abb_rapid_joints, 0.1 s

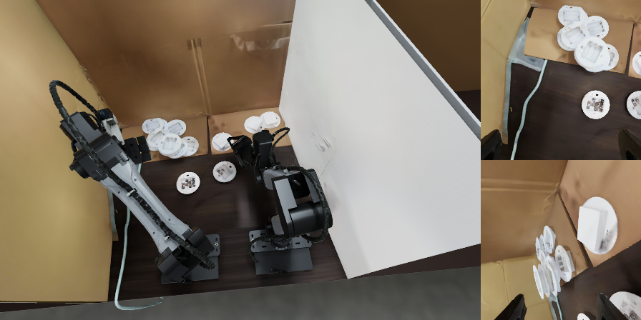R joints 9 77 20 29 -27 74, 327 -22 107, 71 56 -42, -31 -30 -91, 59. L joints 39 62 85 -80 13 21, 201 264 313, 55 15 -82, 25 -97 0, 93. Camera -182 -25 923, 48 -2 -88, -9 -100 -3
T_ROB_R: MoveAbsJ [8.8,77.4,19.9,29.3,-26.5,74.0], vmax, fine, tool0;
T_ROB_R: g_MoveTo 58.8;
T_ROB_L: MoveAbsJ [39.1,62.4,84.7,-79.9,13.4,20.5], vmax, fine, tool0;
T_ROB_L: g_MoveTo 93.2;

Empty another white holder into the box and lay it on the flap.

T_ROB_R: MoveAbsJ [14.2,62.8,16.1,11.9,-20.7,76.7], vmax, fine, tool0;
T_ROB_R: g_MoveTo 59.9;
